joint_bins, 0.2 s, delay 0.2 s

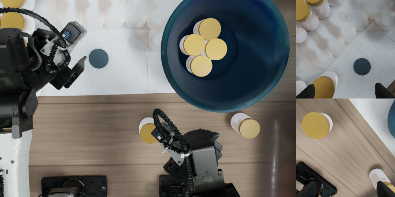R joints 12 71 73 -86 -1 -36, 198 -134 195, 10 4 -99, 75 -66 5, 75. L joints 2 103 93 -56 22 42, 427 138 182, 39 -35 -85, -69 -72 -2, 74. Camera 431 -17 855, -18 -3 -98, 0 -100 3

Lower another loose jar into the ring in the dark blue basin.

149 142 129 130 129 142 203 142 139 134 119 134 152 202
